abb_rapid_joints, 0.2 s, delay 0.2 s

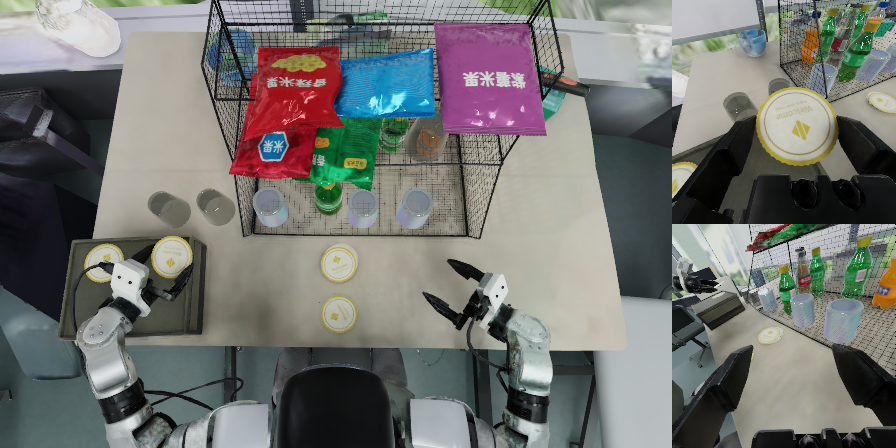R joints 18 -45 -35 -23 50 34 61, 216 -196 128, 61 75 -26, 71 -66 -25, 82. L joints 12 60 44 -7 -42 34 -53, 268 309 147, 81 -39 -43, -44 -90 -2, 79. Camera 136 -3 843, 26 0 -96, -3 -100 -1
T_ROB_R: MoveAbsJ [18.0,-45.0,-34.9,-23.3,49.8,33.6,61.4], vmax, fine, tool0;
T_ROB_R: g_MoveTo 81.8;
T_ROB_L: MoveAbsJ [12.0,60.4,43.6,-6.6,-41.9,33.9,-52.5], vmax, fine, tool0;
T_ROB_L: g_MoveTo 78.6;

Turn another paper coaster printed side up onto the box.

T_ROB_R: MoveAbsJ [21.9,-42.6,-37.6,-24.8,43.3,27.9,59.4], vmax, fine, tool0;
T_ROB_R: g_MoveTo 82.0;
T_ROB_L: MoveAbsJ [9.4,64.3,40.1,2.7,-39.1,35.0,-52.3], vmax, fine, tool0;
T_ROB_L: g_MoveTo 65.1;
